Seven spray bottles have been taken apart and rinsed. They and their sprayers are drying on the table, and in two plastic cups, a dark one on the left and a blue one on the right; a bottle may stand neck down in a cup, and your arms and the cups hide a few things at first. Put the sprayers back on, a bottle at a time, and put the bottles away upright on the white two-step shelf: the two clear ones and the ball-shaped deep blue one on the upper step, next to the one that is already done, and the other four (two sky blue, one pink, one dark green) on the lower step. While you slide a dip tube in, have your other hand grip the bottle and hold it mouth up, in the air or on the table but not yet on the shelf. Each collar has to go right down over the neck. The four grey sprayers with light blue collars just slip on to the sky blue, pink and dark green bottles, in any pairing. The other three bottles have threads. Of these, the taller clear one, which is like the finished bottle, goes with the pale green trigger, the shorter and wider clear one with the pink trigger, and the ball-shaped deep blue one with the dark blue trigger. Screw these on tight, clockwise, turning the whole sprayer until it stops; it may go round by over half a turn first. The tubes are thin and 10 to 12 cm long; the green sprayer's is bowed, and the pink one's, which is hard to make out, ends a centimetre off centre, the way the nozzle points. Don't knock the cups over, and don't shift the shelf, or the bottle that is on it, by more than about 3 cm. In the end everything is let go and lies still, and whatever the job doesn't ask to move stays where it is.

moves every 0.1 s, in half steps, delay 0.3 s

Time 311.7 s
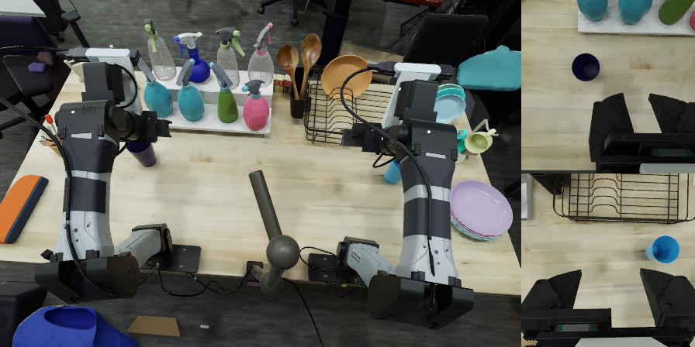C561 R571652358507581558600497491092 L436649366503582558600501494039

R494498494
R496496496
R500496498
R500494500
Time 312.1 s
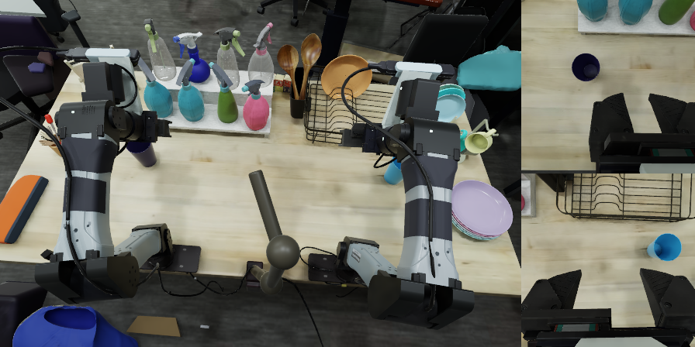C561 R570651356506582557600499492092 L436649366503582558600501494039

hold
hold
hold
hold
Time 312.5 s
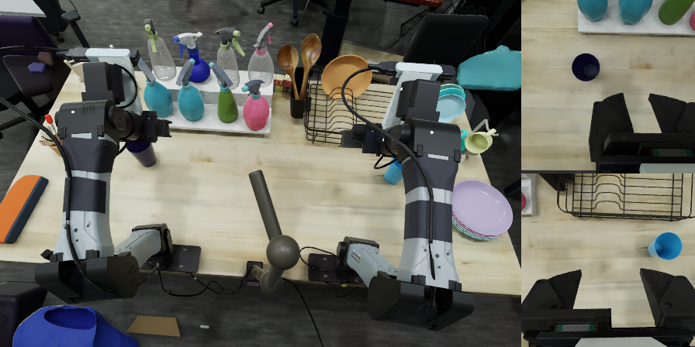C561 R569650356505582557600499492092 L436649366503582558600501494039

hold
hold
hold
hold
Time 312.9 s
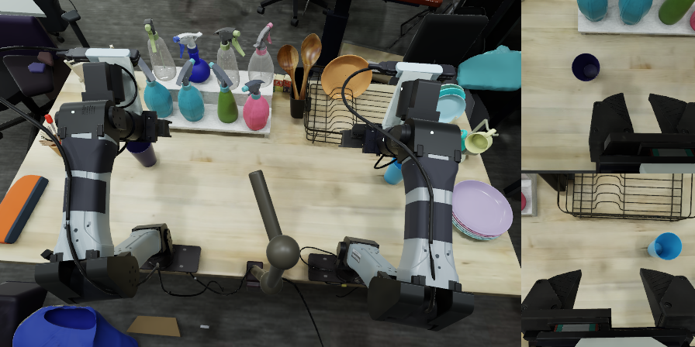C561 R569650356505582557600499492092 L436649366503582558600501494039

hold
hold
hold
hold
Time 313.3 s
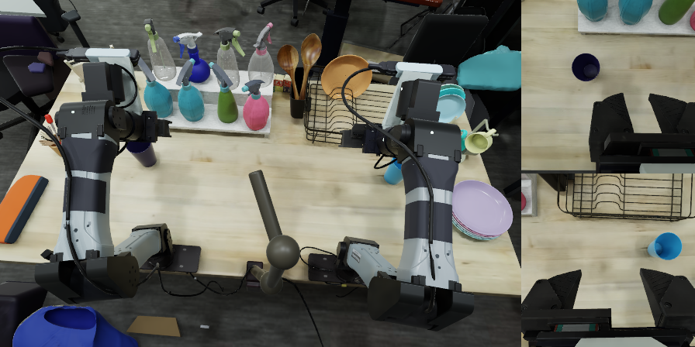C561 R569650356505582557600499492092 L436649366503582558600501494039

hold
hold
hold
hold
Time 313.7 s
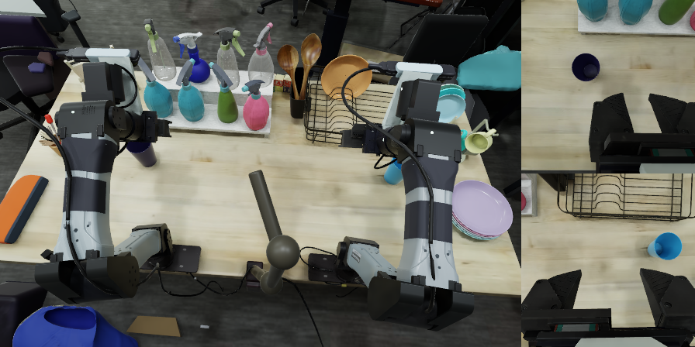C561 R569650356505582557600499492092 L436649366503582558600501494039

done
